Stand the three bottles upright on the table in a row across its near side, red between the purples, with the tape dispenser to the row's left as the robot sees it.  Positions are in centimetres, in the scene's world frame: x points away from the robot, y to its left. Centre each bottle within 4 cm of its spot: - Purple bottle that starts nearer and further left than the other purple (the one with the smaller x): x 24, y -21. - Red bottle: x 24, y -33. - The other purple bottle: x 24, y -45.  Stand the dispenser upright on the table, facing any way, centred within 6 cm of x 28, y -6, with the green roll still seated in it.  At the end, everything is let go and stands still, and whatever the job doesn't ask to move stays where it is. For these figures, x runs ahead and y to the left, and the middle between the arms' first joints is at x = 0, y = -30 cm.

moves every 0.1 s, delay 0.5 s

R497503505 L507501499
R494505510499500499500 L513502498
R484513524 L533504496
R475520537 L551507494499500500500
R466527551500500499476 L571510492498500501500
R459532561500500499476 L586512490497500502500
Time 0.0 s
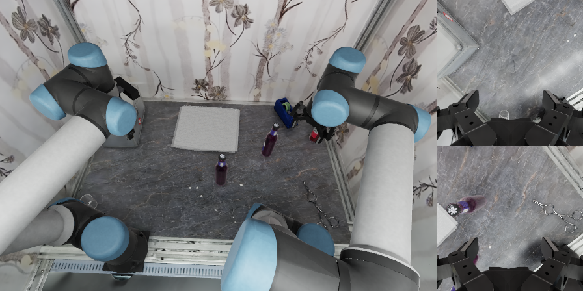C557 R578658369499600500570501429085 L422661372497600498574500433085

R459532561500500500476 L595513488496500503500
R460531557 L601514487495500504500
R468525545500500500485 L604514486494500504476
R475520534 L605514486494500504476
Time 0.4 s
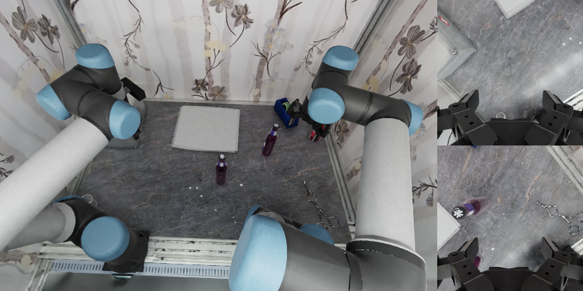C557 R575660374500600500570500429085 L429661371497600498575501433085

R484514522 L606514486494500504476
R490509513 L606514486495500505490
R494505507 L605514486495500504484
R497503503 L603514487496500504500
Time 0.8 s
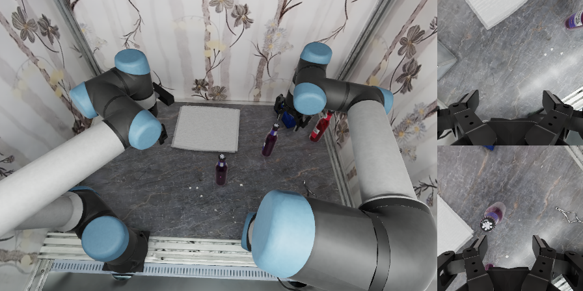C557 R567667388500600500570500429061 L451664368495600495575500433085

R498502501 L593512488497500503500
L583511489497500502500
L564509491
L549507493
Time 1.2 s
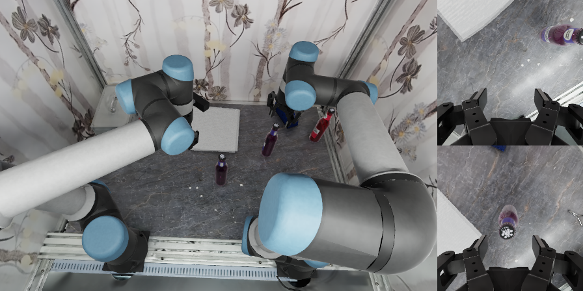C557 R562671395500600501570500429061 L476667364492599490575500433063

L531505495
L519503497
L510502498
L505501498
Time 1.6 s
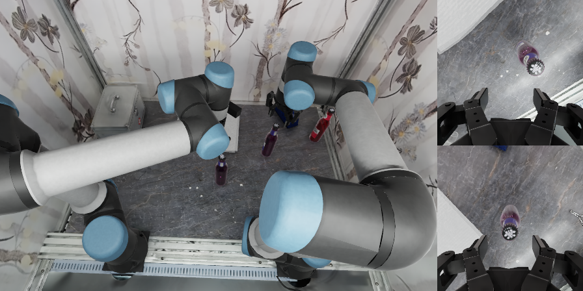C557 R562672395500600500570500429061 L498670361489599488575500433061

L503501499
L501501499
hold
hold
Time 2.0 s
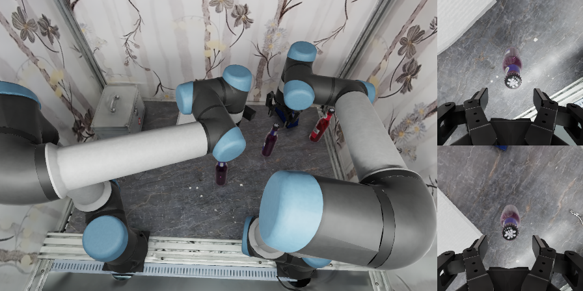C557 R562672396500600500570500429061 L507671359489598487575500433061

hold
hold
R501506500 L500507499
R501512500 L499513499
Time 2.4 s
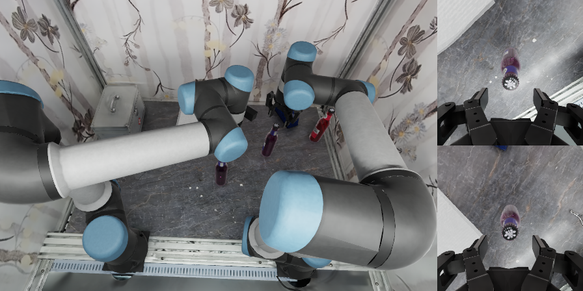C557 R562672395500600500570500429061 L508671359489598487575500433061

R501526501 L499528498
R501539501 L498541498
R500545501 L497546498
R500548501 L497548498
R500542501 L497541498
R500535501 L497535498
R500524501499500500487 L498523498501500501486
R500514501499500500487 L498514499501500501486
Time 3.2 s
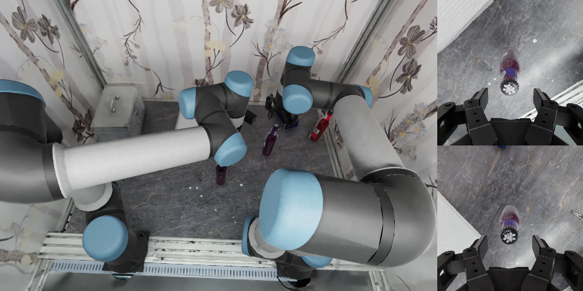C557 R562678395500600500570500429061 L508678359489598487575500433061

R500506501499500500473 L498505499500500501473
R500501501500500500473 L498500500500500501473
R500498501500500500463 L498497500500500500462
R500495501500500500469 L499495500500500500469
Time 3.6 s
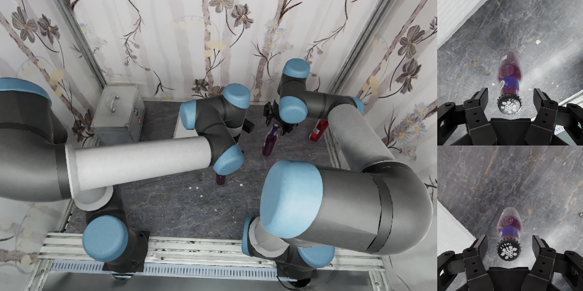C557 R562687395500600500570500429061 L508688358489598487575500433061

R500492501500500500460 L499491500500500500460
R500489501500500500466 L499488500500500500466
R500483501500500500472 L499482500500500500472
R500478501501500500472 L500477501500500500472
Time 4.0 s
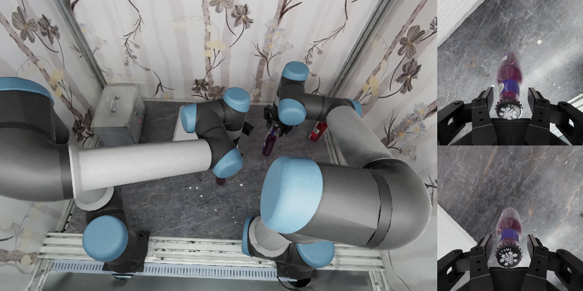C557 R562688395500600500570500429044 L508689358488598487575500433044

R500476502501500500472 L500476501500500500472
R500476502 L500476501
R500482502 L500482501
R500487502 L500487501
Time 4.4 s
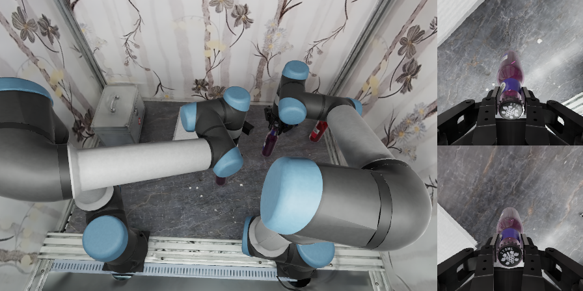C557 R562687395500600499570500429029 L507688358488598487575500433029

R500491502 L500491501
R500494502 L500494500
R500496502 L500496500
R500497502 L499497500
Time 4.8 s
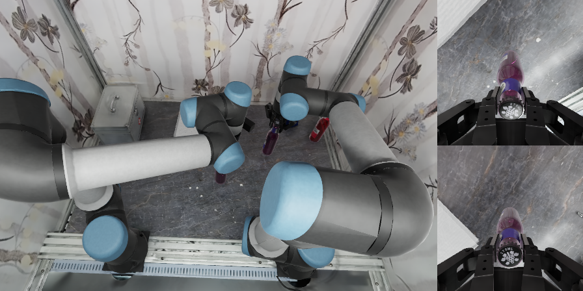C557 R562682395500600499570500429029 L507682358487598487575501433029

R500498502 L499498500
hold
hold
hold
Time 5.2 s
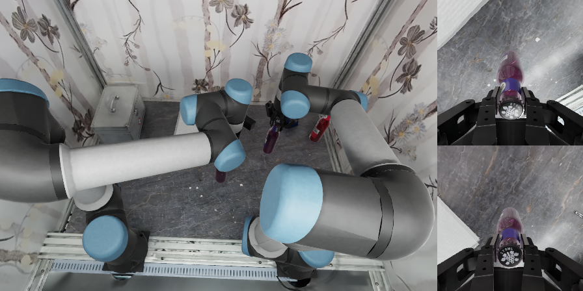C557 R562681395500600500570500429029 L508681358487598487575501433029

hold
hold
R499494497 L497494500
R498488495 L495486499
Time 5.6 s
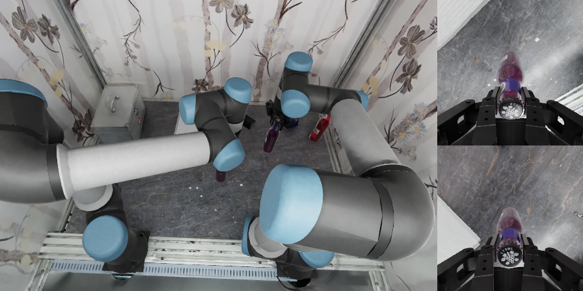C557 R562680396500600500570500429029 L507680358488598487575500433029

R489481476 L474479490
R481476459 L455473482
R471478437 L433479473
R463483420 L416488467
R459491409 L417508467
R456496402 L423525470
R456504402 L444538478
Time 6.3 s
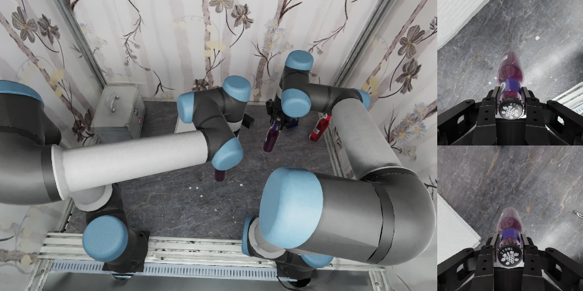C557 R561677393500600501570500429029 L504677357488598487575500433029

R456511402 L463546486
R462523415 L479541492
R468534427 L489535496
R478541449 L494524499
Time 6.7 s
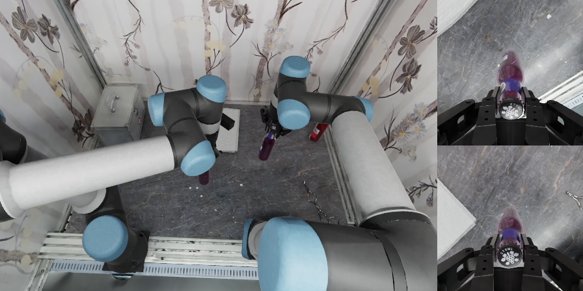C557 R551672375500600501570501429029 L485675350488598487575500433029

R487545467 L497515500
R493539481 L498508500500500500533
R496533489 L499504500500500500533
R498522494 L499502500500500500533
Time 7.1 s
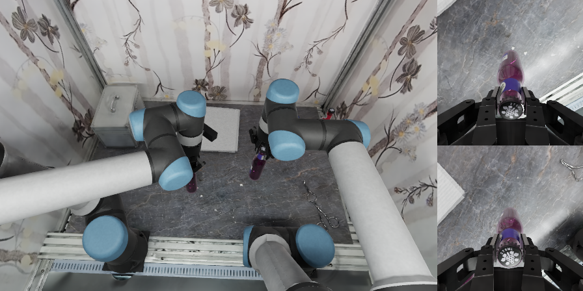C557 R540675354500600501570501429029 L477684347488598487575500433029

R499514496 L500502500500500500533
R499509497499500500533 L500501500500500500531
R500505498499500500533 L500500500500500500517
R500504498499500500533
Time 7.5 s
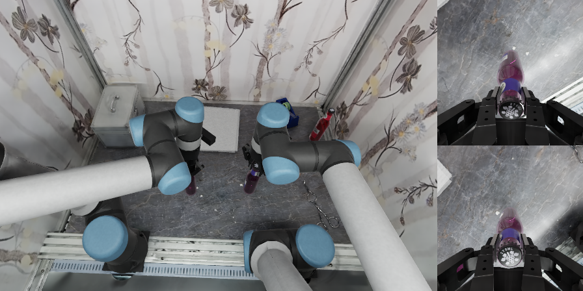C557 R537683347500600501570501429029 L476687347488598487575500433029

R500503498499500500533
R500503498499500500531
R500502498499500500516
R500502499
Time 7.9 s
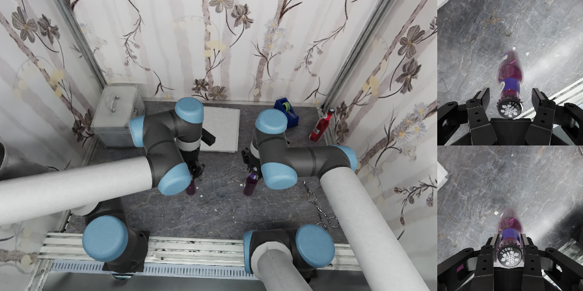C557 R537687346500600501570501429029 L476688347488598487575500433061

hold
hold
hold
hold
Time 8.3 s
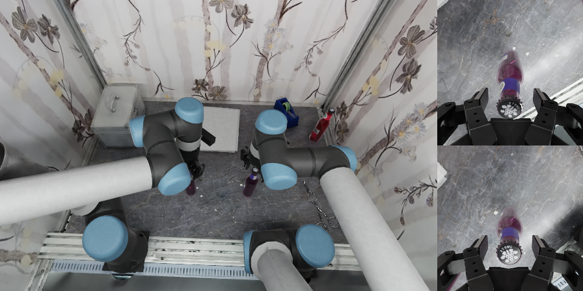C557 R537687346500600501570501429061 L476688347488598487575500433061

hold
R500492500 L500493500
R500485500 L500486500
R502468502 L498467502
R504452505 L496451503
R520447519 L481441515
R535446532 L466436526
R552457547502500499500 L448443539502500499500
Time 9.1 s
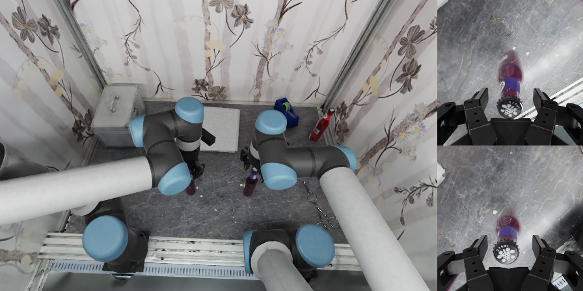C557 R537688345500600500570500429061 L476688347488598487575500433061

R566469557 L434451548503500498500
R575481565503500497500 L422459549504500497500
R580490569503500496500 L413465547505500496500
R583495571504500496500 L406468536505500496500
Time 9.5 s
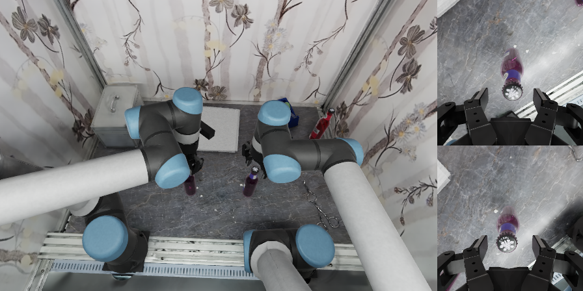C557 R539677348500600499570500429061 L474676349488598487575500433061

R585498572505500495500 L402469526506500495500
R586499573506500495500 L399469511506500495500
R586500573506500495500 L398469498506500495500
R587500573506500495500 L400470484506500495500
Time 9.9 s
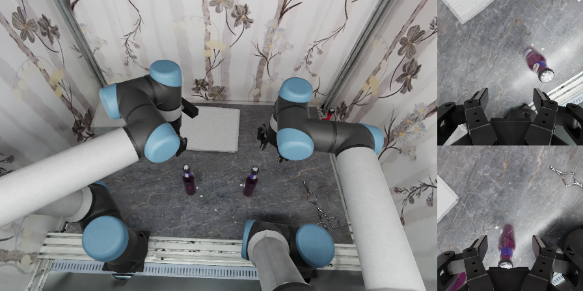C557 R555671361501600501570500429061 L458664361490599489575500433061

R587500573506500495500 L401470473506500496500
R587500573505500495500 L406471462505500496500
R586500573505500495500 L410473455505500497500
R585500573505500495500 L421476454504500497500
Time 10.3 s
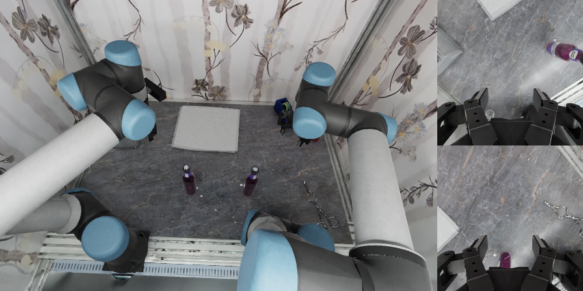C557 R575671377505600504570500429061 L435657368494600493575500433061

R584501572504500496500 L431479455503500498500
R576500565503500496500 L448484463
R569500558503500497500 L462488471
R554500545 L476492480
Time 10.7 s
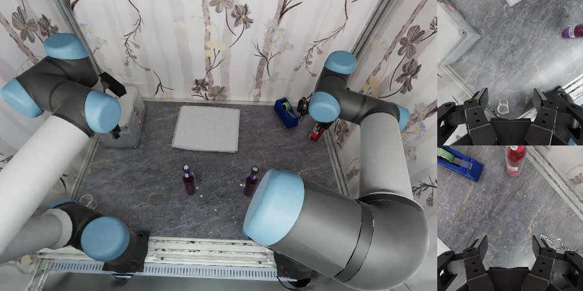C557 R596671393508599508570500429061 L411650363498600498574500433061

R542499534 L486495488
R527499522 L493498493
R517499514 L497499497
R510498508
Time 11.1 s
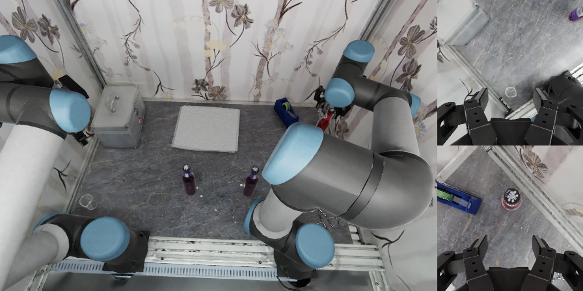C557 R615671409511599511571500429061 L395645353500600500574500433061

R506498505
R504498503
R503498502
R502498502
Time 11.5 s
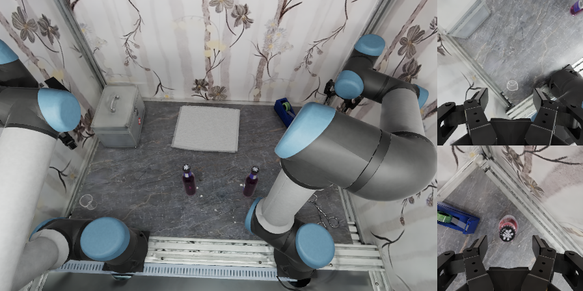C557 R624672416512599512571500429061 L392644351500600500574500433061

R501498501
hold
hold
hold
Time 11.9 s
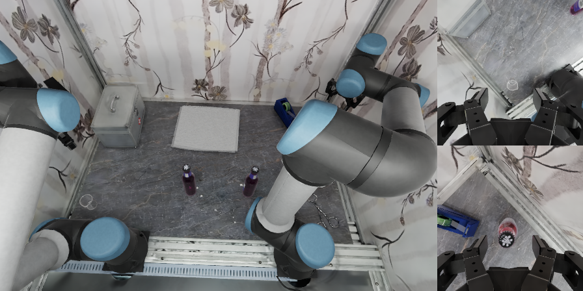C557 R626672417512599512571500429061 L391644351500600500574500433061

hold
R497506500
R494511500
R493527500
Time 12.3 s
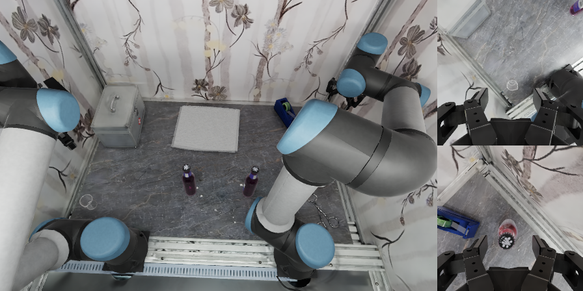C557 R626671417513598512570500429061 L391644351500600500575500433061

R492541500
R493547500
R494549499
R496543499
R497536499
R497525499499500501487
R497516499499500501487
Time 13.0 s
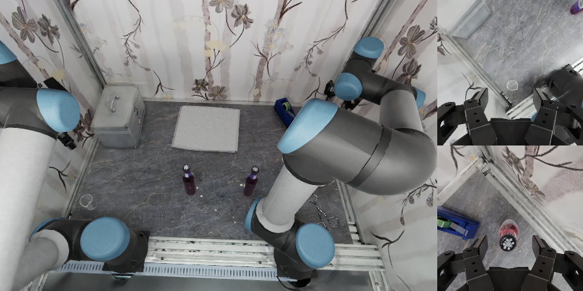C557 R625677418513598513570500429061 L391644351500600500575500433061

R497507499499500501473
R498502499499500500473
R498498499499500500463
R498496499499500500469
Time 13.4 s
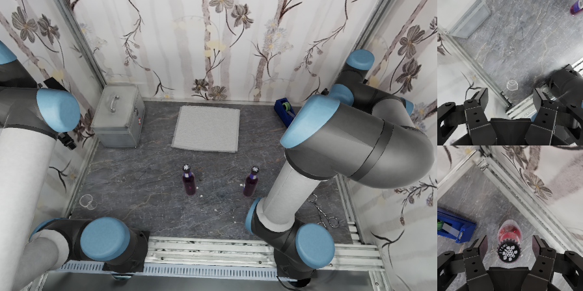C557 R625687418513598513570500429061 L391644351500600500575500433061

R498493499499500500460
R498490499500500500466
R498484499500500500472
R498478500500500500472
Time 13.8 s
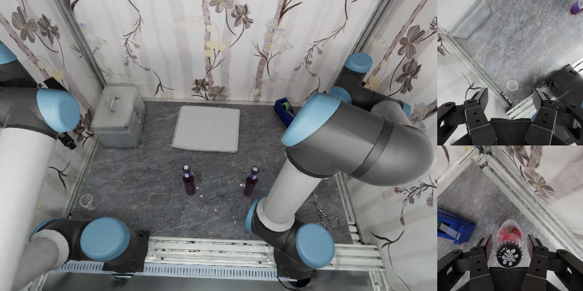C557 R624688418512598512570500429041 L391644351500600500575500433061

R499476500500499500472
R499476501
R499481501
R499486500
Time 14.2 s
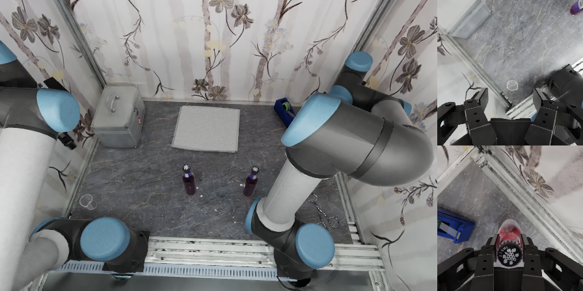C557 R624687417512599512570500429029 L391644351500600500574500433061

R499490500
R499493500
R499494500
R499495500
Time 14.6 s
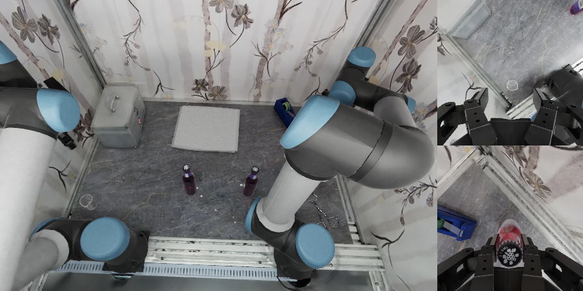C557 R624682417512599511570500429029 L391644351500600500574500433061

R499496500
R499497500
R499498500
hold
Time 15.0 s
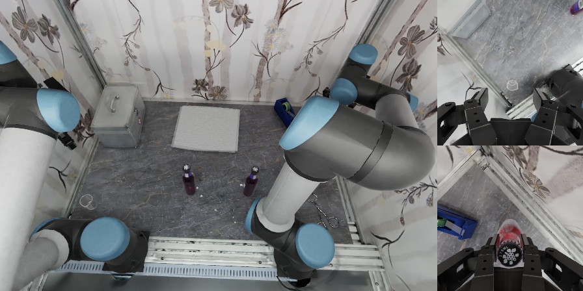C557 R624681417512599511571500429029 L391644351500600500574500433061

hold
hold
hold
R498494499
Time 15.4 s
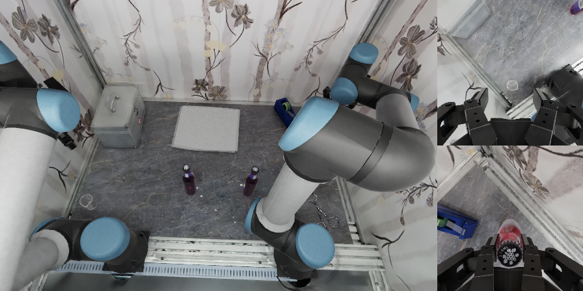C557 R624680417512599512571500429029 L391644351500600500574500433061

R495488498
R477481490
R460475482
R438478471
R422483463
R411490456
R406496452
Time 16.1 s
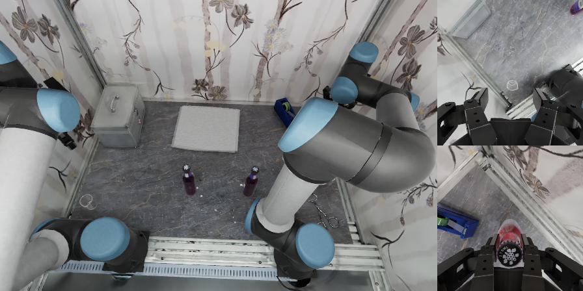C557 R623678417512599512571500429029 L391644351500600500574500433061

R404499449
R403501447
R404502444
R405503442
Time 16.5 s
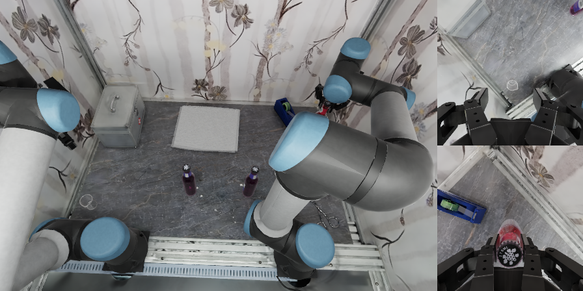C557 R610673412512599512571500429029 L391644351500600500574500433061

R406503440
R407503438
R409503436
R410503434
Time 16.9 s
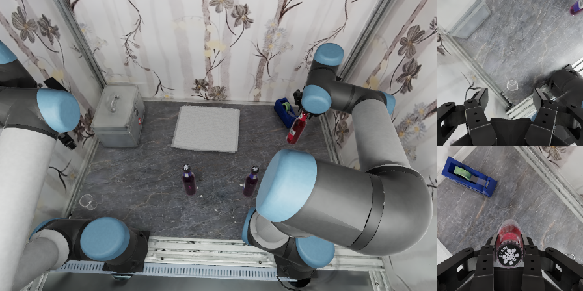C557 R586671402512599512571500429029 L391644351500600500574500433061

R412503432
R413503430
R415503428
R416503426
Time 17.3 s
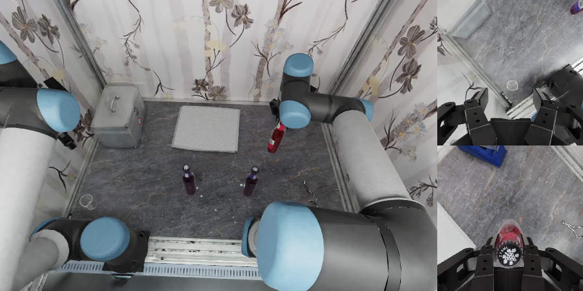C557 R560671388512599512571500429029 L391644351500600500574500433061

R419507427
R422511427
R433523437
R444533446
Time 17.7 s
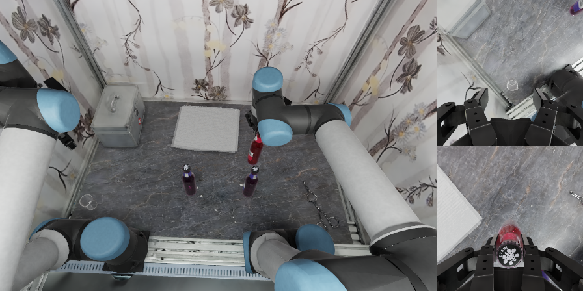C557 R540672375512599512571500429029 L391644351500600500574500433061

R462542462
R477546476
R488541486
R495535493
